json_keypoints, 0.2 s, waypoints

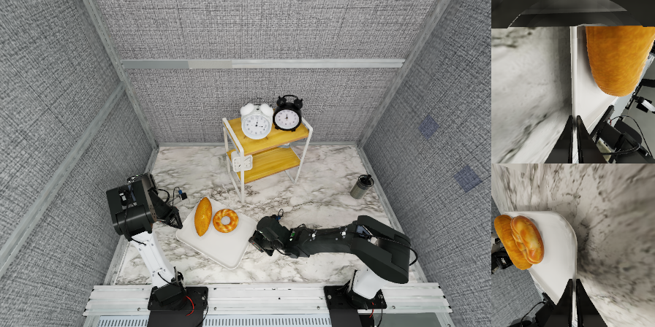R 193 46 26, 30 58 -76, -36 -67 -65, 6. L 254 345 29, -31 -55 -77, -36 -68 63, 6. Camera -120 72 880, 64 0 -77, -1 -100 0
{"right": {"points": [157.9, -22.9, 117.0, 198.1, 55.0, 34.0, 188.8, 37.8, 17.3]}, "left": {"points": [291.3, 411.7, 121.6, 249.0, 336.5, 37.2, 258.5, 354.3, 20.6]}}

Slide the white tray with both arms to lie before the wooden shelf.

{"right": {"points": [156.4, -28.3, 115.4, 195.6, 47.1, 30.1, 188.4, 33.6, 17.2]}, "left": {"points": [288.8, 412.1, 122.6, 248.2, 338.0, 36.8, 255.4, 351.6, 24.0]}}
